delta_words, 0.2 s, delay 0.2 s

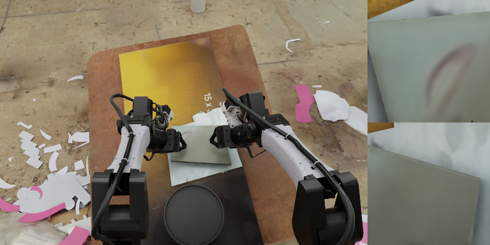R 118 761 445, -44 83 33, 89 36 26, 59. L -25 788 437, 54 81 24, 84 -51 -19, 56. Camera 1038, 0 83 56, 100 0 0

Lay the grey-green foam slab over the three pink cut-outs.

R left 27 down 14 near 11 tipnear 2 ccw 5 tipleft 6 close 1 L right 27 up 15 away 2 cw 3 tipright 4 close 1
